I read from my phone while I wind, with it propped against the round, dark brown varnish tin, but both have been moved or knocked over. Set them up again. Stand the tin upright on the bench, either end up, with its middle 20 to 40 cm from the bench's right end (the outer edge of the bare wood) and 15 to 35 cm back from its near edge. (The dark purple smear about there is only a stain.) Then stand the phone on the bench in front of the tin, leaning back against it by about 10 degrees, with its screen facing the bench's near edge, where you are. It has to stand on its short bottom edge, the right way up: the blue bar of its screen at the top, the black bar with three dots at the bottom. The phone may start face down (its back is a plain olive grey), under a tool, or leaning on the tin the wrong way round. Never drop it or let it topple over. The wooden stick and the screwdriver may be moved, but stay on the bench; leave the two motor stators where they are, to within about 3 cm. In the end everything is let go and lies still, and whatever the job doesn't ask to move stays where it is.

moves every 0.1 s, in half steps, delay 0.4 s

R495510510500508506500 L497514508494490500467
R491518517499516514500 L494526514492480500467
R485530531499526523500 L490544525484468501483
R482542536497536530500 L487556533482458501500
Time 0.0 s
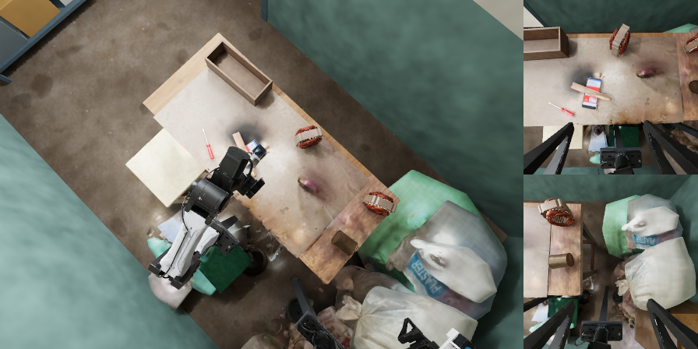C584 R619687152532588536573501432095 L492685274533587536572502430095

R477546537497542535500 L483560543480452499500
R476544533496546537500 L480558546480448499500
R475544532496548537500 L478554547480446499500
R473540533496548537500 L478554547480446499500
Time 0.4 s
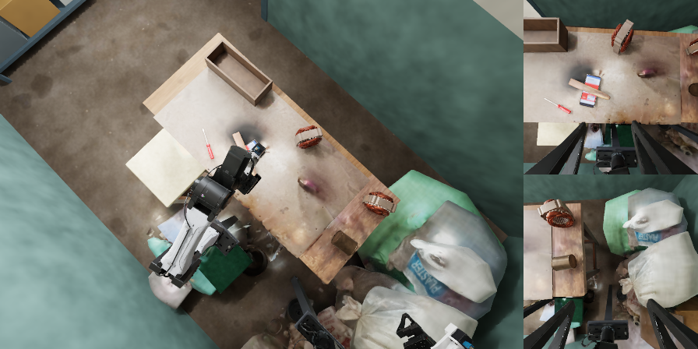C584 R617690157528590533568506427095 L492690275529590533578498437062

R470534536497548535500 L478558544482446501500
R472530537497550535500 L476558541480446502500
R470530538498548537500 L477558540480446502500
R469532540498548537500 L477558540479444503500
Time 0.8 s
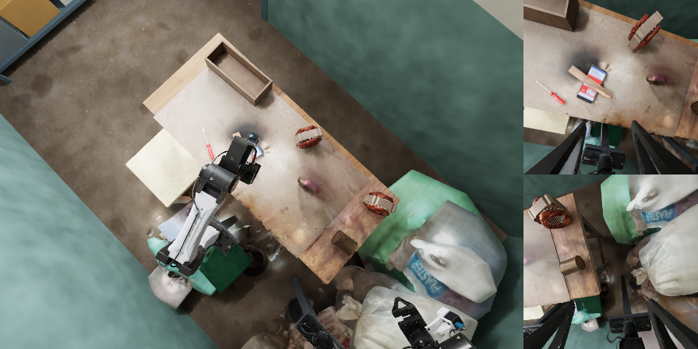C584 R614698164517595527550515415095 L489699282521593529591493458062

R466534540497548538500 L479558539479444503500
R463532542497546538500 L479558536479446503500
R466530545498546540500 L480554535479446503500
R467530544498546540500 L482552536481446503500
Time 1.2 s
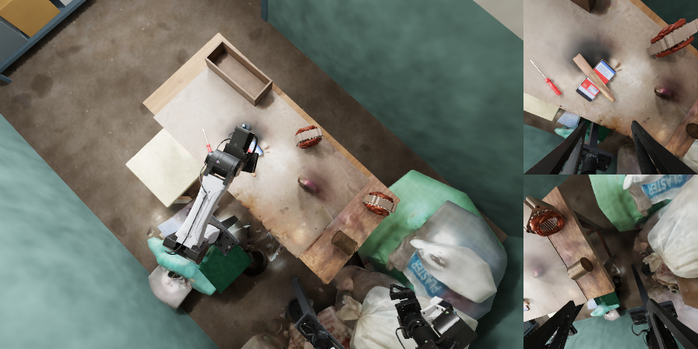C584 R611703170509597523530519407095 L487707288514596523597490480062

R468532545498546540500 L486556535480444505500
R467532547498544540500 L487560531481444506500
R470530547498542537500 L488570525484450506500
R471528546500540535500 L488578516486454508500
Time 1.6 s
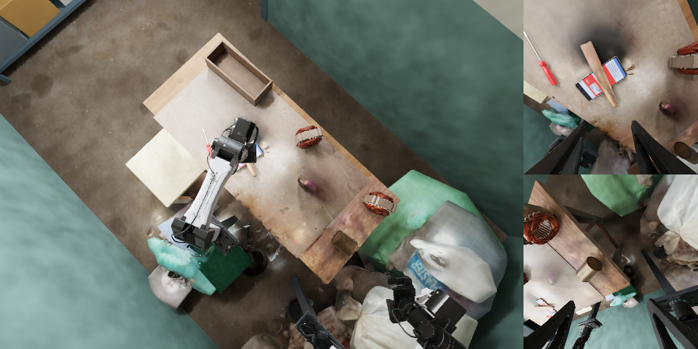C584 R608710177497598521506521402095 L485717293508599513599492505062

R476520536499532528500 L488566511490464507500
R474526537499532531500 L486572502490476507500
R471536540497536535500 L487574501494484505500
R467550544496538539500 L486554499497490506500
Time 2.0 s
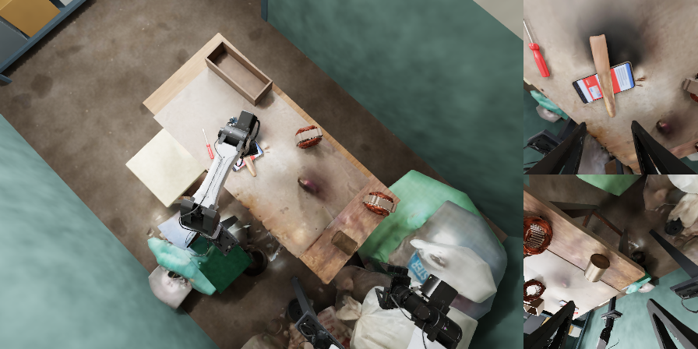C584 R604717184483596522479518404095 L484729298504600504595495532062

R463560545493540542500 L489534500497492506500
R460562542493536539500 L489516502498494504500
R463556537494532535500 L489512500497494506500
R465548530495526529500 L487512495494496505500
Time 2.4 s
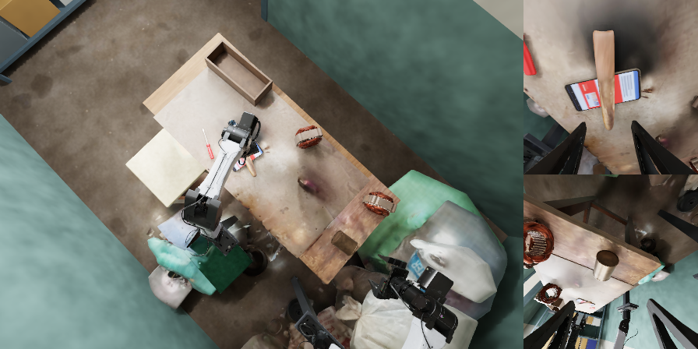C584 R603721190475593527461515409095 L484739298502600501592497539062

R471538524496520525500 L486512491494496505500
R474534519496514517500 L486512491494496505500
R475530512497508514500 L486512491493496507500
R477528508495504510500 L485512489493496507500
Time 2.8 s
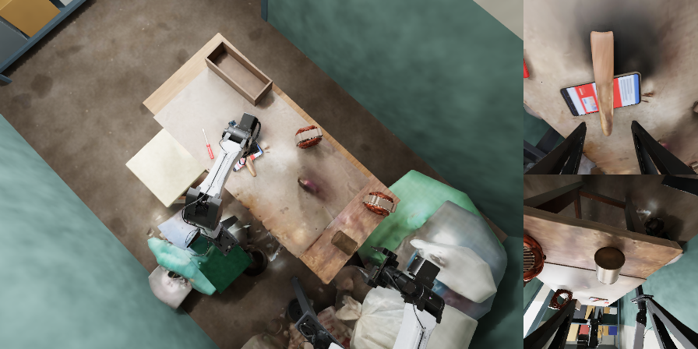C584 R599729195466590529447507416095 L485740300503600503592496540062

R477524505495502510500 L485512489493496507500
R479526503494502508500 L485512489493496507500
R477528499493500510500 L485512489493496507500
R477528499493500510500 L485512489493496507500
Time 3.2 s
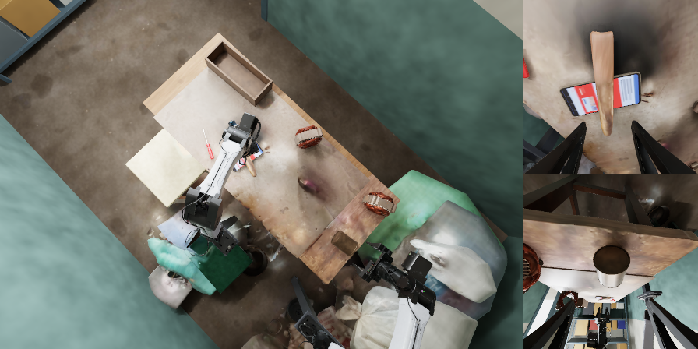C584 R597734199464587532440505420095 L485740300503600503592496540062

R480524496494500508500 L485512489493496507500
R482518495494500508500 L486512491493496507500
R483512494494500508500 L486510491494496505500
R483508494494500508500 L489508491494496505500
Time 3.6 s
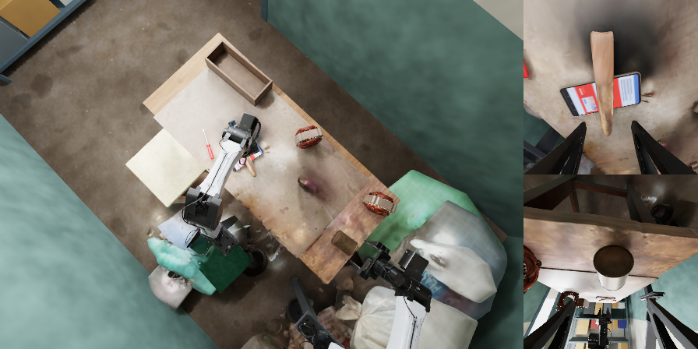C584 R596736200464587533440505420095 L485740300503600503592496540062

R483510494493500510500 L490504493496498504500
R482510492493500510500 L492504491496498504500
R482508492493500510500 L492504491
R483510491493498510500 L492504491
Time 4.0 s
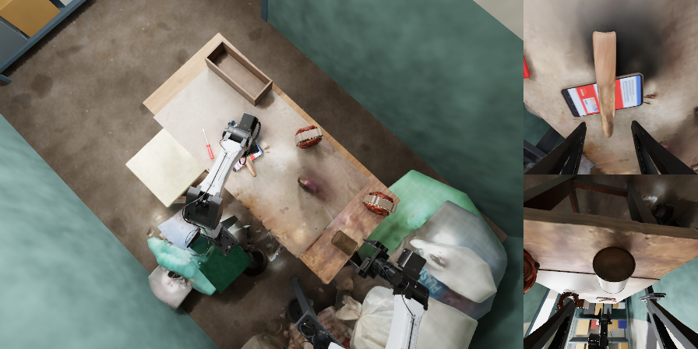C584 R596737200464587533440505420095 L484741300502600503591497541062

R483510491493498507500 L492504491
R483510491493498507500 L492504491
R483510491493498507500 L492504491
R483510491493498507500 L495504494
R483508491493498507500 L496504496
R486510491493500507500 L500502497
R488508490493500507500
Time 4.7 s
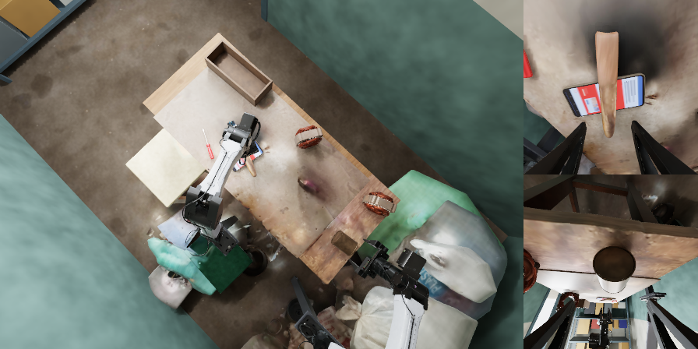C584 R596737201464587533439505421095 L483741299501600502591498541062

R491506490493500507500
R491506490493500507500
R491506490493500507500
R490502493495500507500
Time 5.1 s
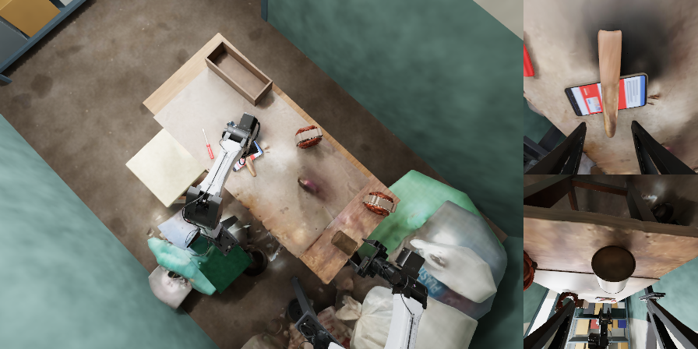C584 R595738201463587533440505420095 L483741299500600501591499542062

R490502493497500506500
R493500493
R495500494
R495502494
R495502494
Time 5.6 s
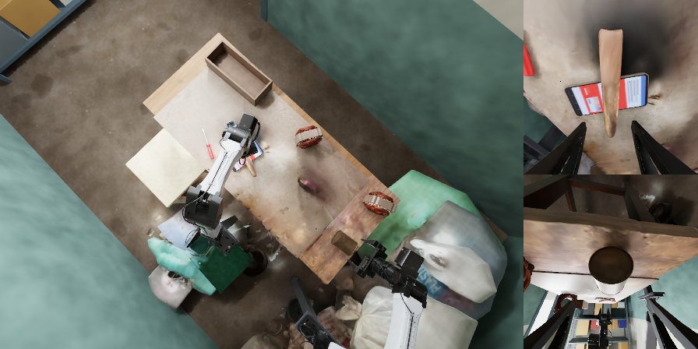C584 R594738200462587532440503420095 L483741299500600501591499542062

R495502494
R495502494
R495502494
R495502494
R497502494
R499500496
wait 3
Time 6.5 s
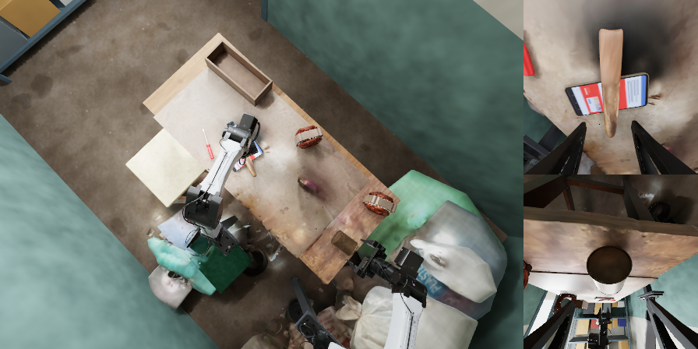C584 R594738200461587531440502420095 L483741299500600501591499542062

hold
R498514504497500500500 L501512501
R498526510 L504526502
R492546515 L506542503499502499500
R488558522497498497500 L510554507
R483562529 L509556510
R483562535503500494500 L509554513504502496500
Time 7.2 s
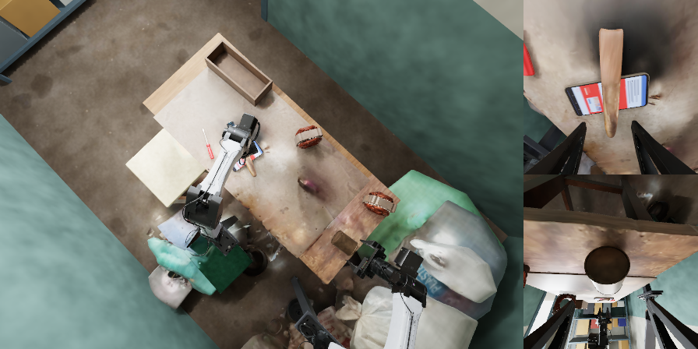C584 R593739199460587530440500420095 L483742299500600500591500542062

R487554533505502493500 L509544516506500495500
R493548534505502493500 L511538517507500493500
R499536528505504493500 L509536516506502495500
R500530524505502493500 L509538513506502495500
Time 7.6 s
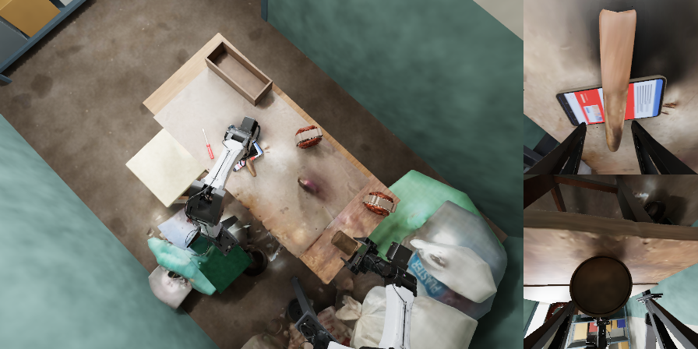C584 R589749201458587526442496419095 L482752297499600497591503542062

R505520517505502493500 L509520510504502496500
R508512514505502493500 L508510509
R508508512503502494460 L508510509
R507506510503502494460 L508510509
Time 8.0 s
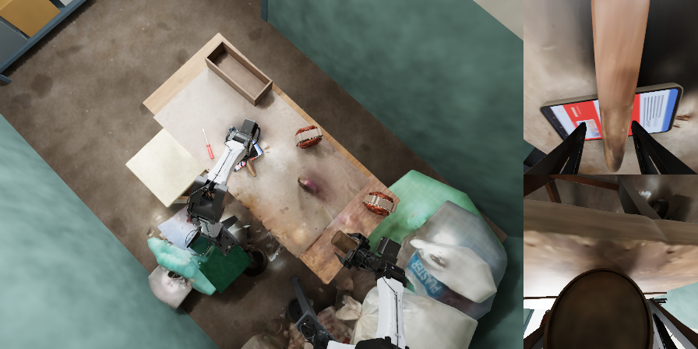C584 R586755204458587527441496419095 L482756298499600498591502542062

R507506507500502494460 L508510509
R505506506500502494460 L508510509
R505506506500502494460 L508510509
R505506506500502494460 L507510510
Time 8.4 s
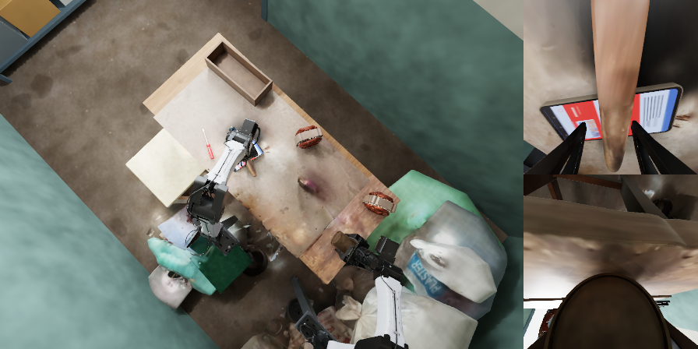C584 R586756205459587529441498419070 L482756298499600498591502542062

R504506504 L507510510504500496460
R505506506 L507510510504500496460
R504506504 L504510504502502496460
R504506504 L504510502500502497470
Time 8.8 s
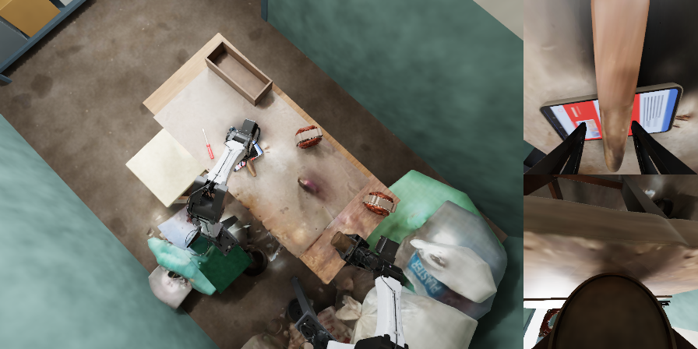C584 R586756205459587529441498419070 L482756298499600498591502542062

R504504504 L506510500500502497470
R504504504 L506510500500502497470
R504474507503500497490 L504510499
R504444510506500497490 L503510500
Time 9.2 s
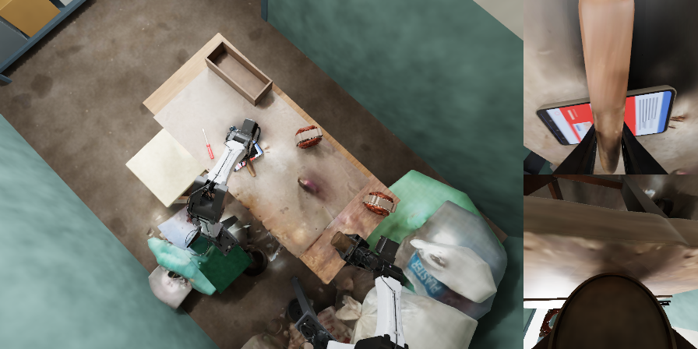C584 R586756205459587529441498420070 L483756299500600500591500542031

R504442510504500496490 L504510499
R502418517511492485490 L504486499
R502392531519484474490 L504462499
R497380544526476463490 L520434498500512497490
R498372551530472453490 L534408499503520497490
R498384551530472453490 L564418498506530495490
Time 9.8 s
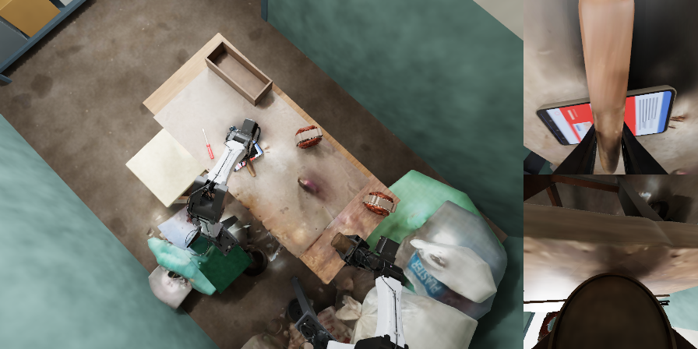C584 R586756204459588525440496420070 L483756299500600500591500542031

R499400550527474453490 L581440488506536495490
R504416545524478459490 L581460482504536496490
R506420548523480460490 L581474485503534497490
R508418556526482460490 L584486494504532496490
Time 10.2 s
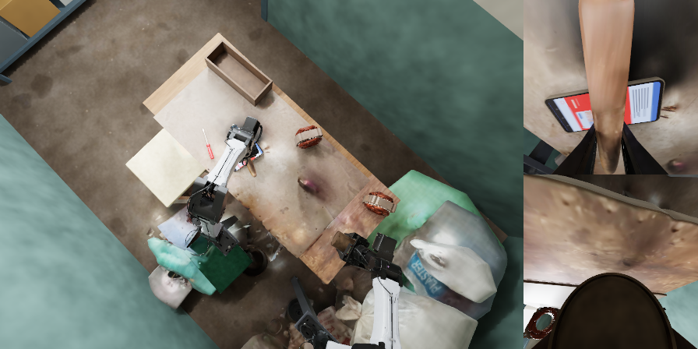C584 R583747208472593524452508413070 L487749299499600498593501537031

R509418560527482459490 L584496496503530497490
R506422565529482457490 L584508494503532497490
R504426570527480456490 L585514495503534497490
R506426571527482459490 L578512499504532496490
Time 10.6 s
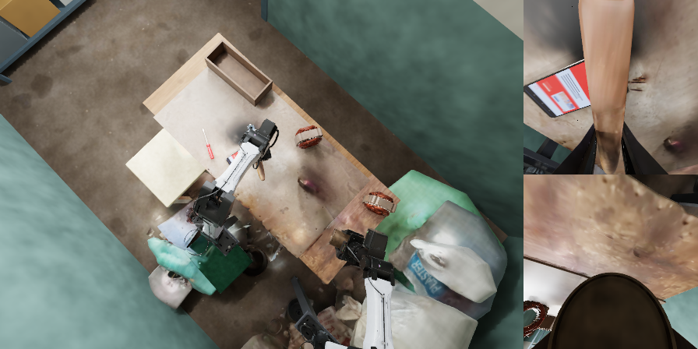C584 R581744211484596522464515408070 L500746295500600499598500520031

R504428581527482453490 L562528505506530495490
R504436586526480449490 L549544512507530493490
R499444593524478443490 L533548516507522493490
R497444598522478441490 L521548514506514495490
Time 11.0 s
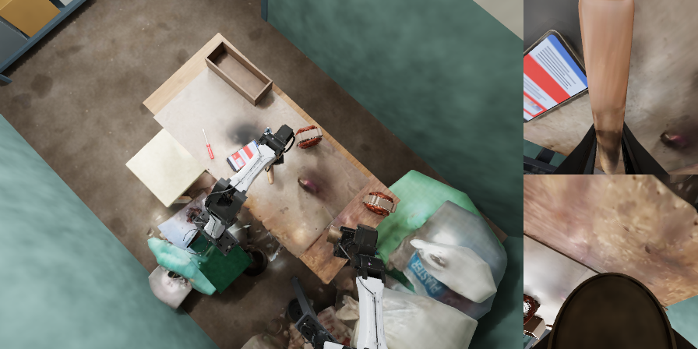C584 R578741215496597524477522405070 L513750291498600497600502504031

R499438602524480440490 L511530512506508495490
R501430602525482439490 L511512512506506495490
R504426599524482437490 L509508510504506496532
R505426596522484436490 L508508509504506496532
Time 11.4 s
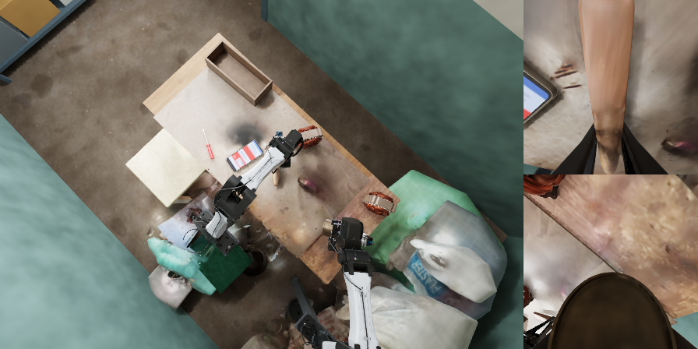C584 R573741223513596525495526404070 L518758291498600498600502494031

R503426592520484436490 L508506509504506496526
R502426588518486434490 L508506506503506494500
R504428584518486434490 L508484506502506496500
R504426581517488433490 L508462506502504496500
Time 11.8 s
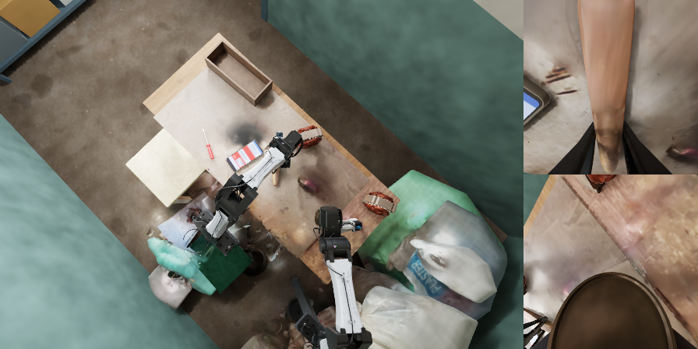C584 R568740235531590531515528405070 L518759291498600499600502493061

R507430575515490434490 L505432506503516494500
R508434571515490434490 L501406510504526496500
R516432550515494445490 L500410508506526495500
R519442545515496445490 L481404509506536495533
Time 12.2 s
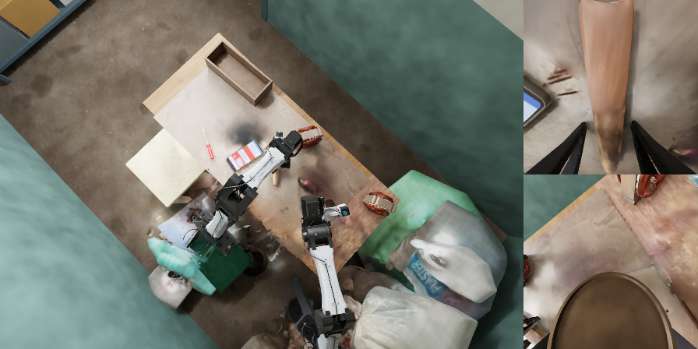C584 R563741245546582535531523407070 L518759291498600499600502493062

R516448550518496443490 L463400510506544495533
R516468550519496444490 L448402515506550495517
R511486544519494450490 L444408519506552495500
R511478536520498460490 L457426515506544495500
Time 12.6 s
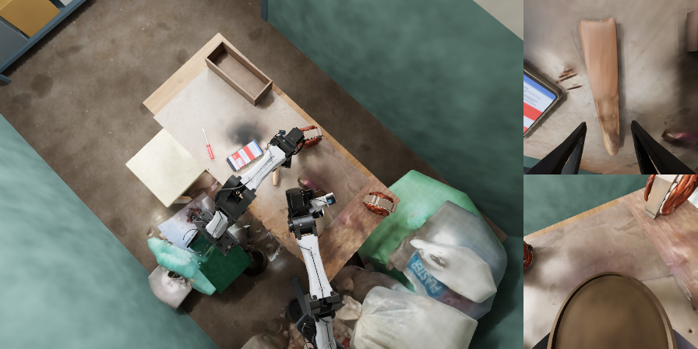C584 R560746252560571538545510411070 L518751291497600498598502482078

R513486529518500472490 L453434516506548495500
R512510522513502485490 L447436519507552493500
R513508518512502489490 L435436527507558493500
R512506513509502492490 L428440531507560493500
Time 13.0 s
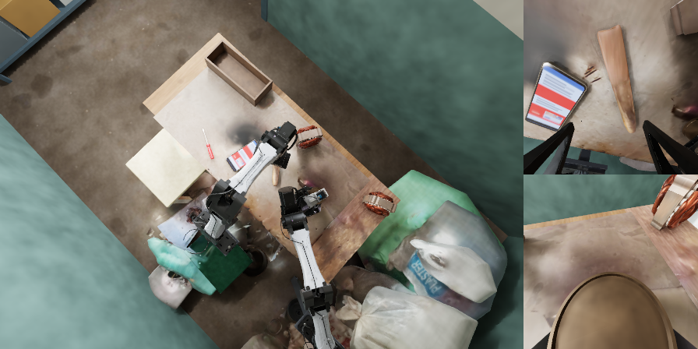C584 R559751255569559541551499414070 L510742293497600498594502465094

R511506509505502493490 L431454531507562493500
R508506509 L436466531507564493500
R508506509 L456490527507558493500
R508506509 L472506517506550492500
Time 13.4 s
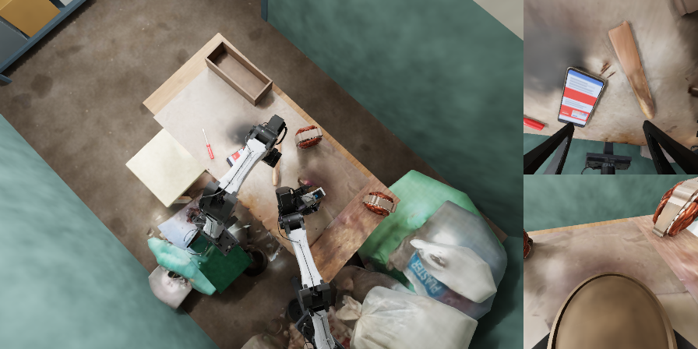C584 R559752257573552545552500415070 L499737296497600497583501444094

R507504507 L488516514507542490500
R507506507 L498508515510532491500
R507506507 L503504519512522489500
R508506509 L506500519512514489500
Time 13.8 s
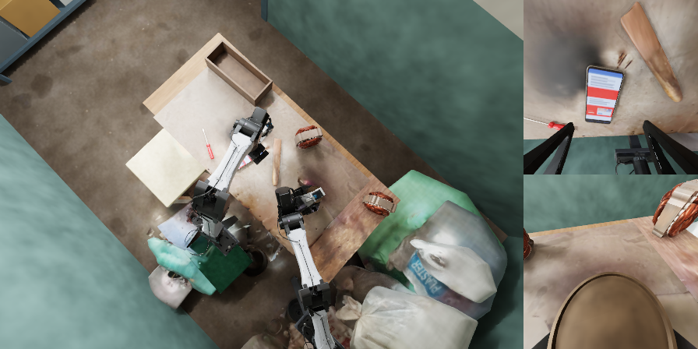C584 R559752257573552545552500415070 L489737299497600497569500428094

R508506509 L508500517510508491500
R508506509 L508500514510506491500
R507504507 L508500514509504492500
R508506509 L508502512509504492500
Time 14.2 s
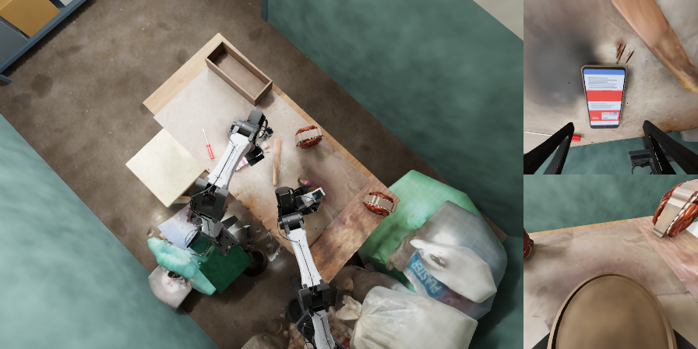C584 R559752257573551545552500415070 L487743299497600496558499419094

R508506509 L508502512509504492500
R508506509 L507498510507504493500
R507504507 L508492512507504493500
R507504507 L507488513507504493500
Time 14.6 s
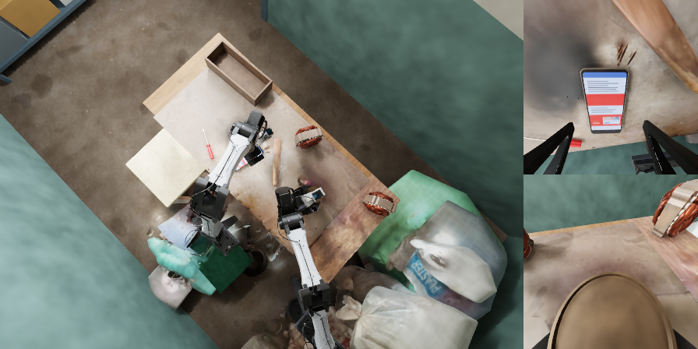C584 R559752257573551545552500415070 L487745300497600498557500418094

R508504509 L508488512507504493500
R508504509 L507486510506504492500
R508504509 L507486510506504492500
R508506509 L507488510505504493500
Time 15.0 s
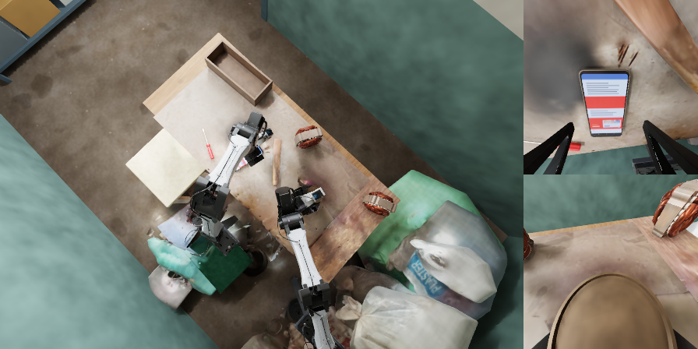C584 R559752257573551545552500415070 L487746300497600498557500418094

R508504509 L507488510506504495500
R508504509 L507486510506504492500
R507504507 L507486510506504492500
R507504507 L507488510505504493500
R508506509 L507488510505502493500
R508506509 L507486510505502493500
R508504509503502497526 L509498513506502492500
R507504507503500497526 L511510517507504490500
R507504507503500497522 L512528519507504490500
R508500509 L513542520506504489500
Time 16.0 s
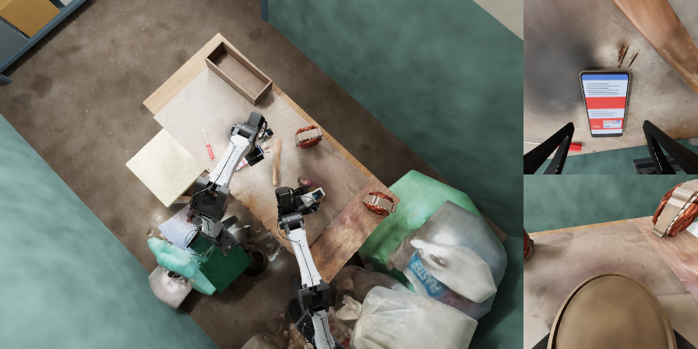C584 R559752257573551545552500415070 L487746300497600498557500418094

R493486501 L512550519505504490500
R476474492506502497500 L512552519505504490500
R460460477 L512544516505504490500
R445442467504502499500 L512534516506502489500
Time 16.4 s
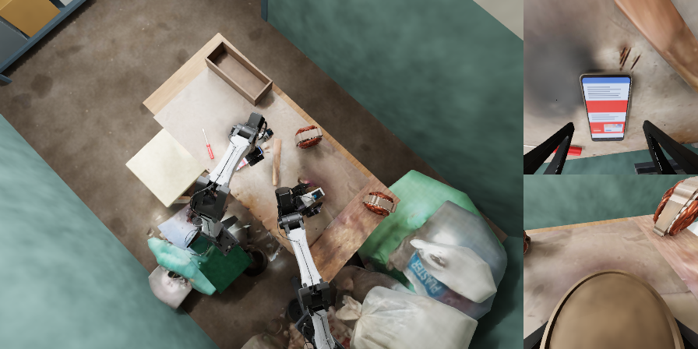C584 R559753257573552544553499415094 L488749301498600500556501417094

R446432471507500499500 L512522516506502489500
R467404465507500502500 L514522515505502490500
R495378462507502505500 L512524513505504490500
R507364458507502507500 L511530509502504490500
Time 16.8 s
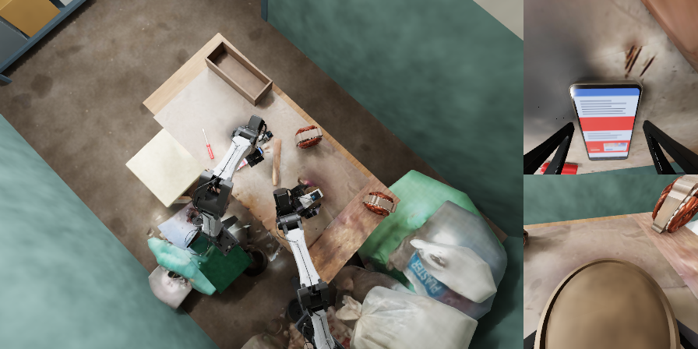C584 R556754255573553543553497415094 L488757301498600499556501417094

R529366460508502509500 L511520509502502490500
R546386458504500510500 L511510509502502493500
R558406457500500508500 L511502509502502493500
R571414465498500507500 L511502509503502492500
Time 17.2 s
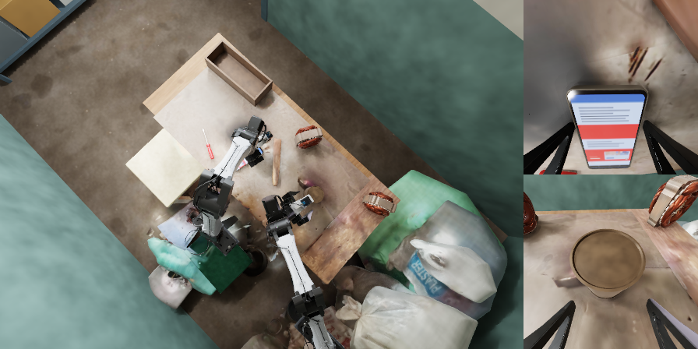C584 R548750248571556543555493417094 L488759301499600500556501417094

R575416469498500507500 L511502509503502492500
R573416470498500507500 L511502509502502493500
R574418468498500507500 L511502509502502493460
R576420465497500506500 L511502509502502493460
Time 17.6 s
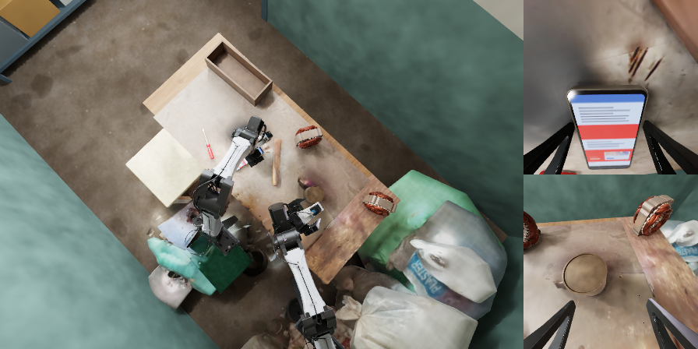C584 R555736239568561540555493417094 L488759301499600500556501417094

R578426461493502504500 L511502509502502493460
R577428456493504504500 L512502508503502492460
R576430452491506502500 L511502509502502493460
R566434453493506501500 L510502507502502493490
